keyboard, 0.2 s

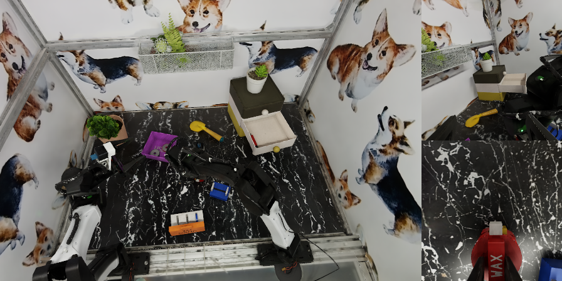R -65 897 444, 8 92 38, 98 -1 -19, 21. L -252 621 389, 80 -15 58, 60 17 -78, 75. Camera 954, -1 83 56, 100 1 0

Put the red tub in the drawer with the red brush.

R> x17
